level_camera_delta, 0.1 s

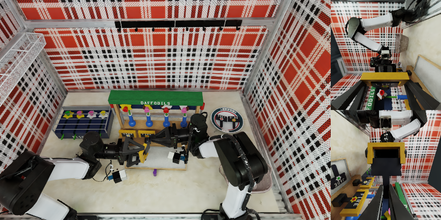R -49 673 409, -99 0 -13, 0 -100 2, 13. L -95 672 343, 100 0 -6, 0 100 -1, 77. Camera 877, -1 77 64, 100 1 0

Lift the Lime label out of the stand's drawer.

R499500500500500500487 L502501509500499500459
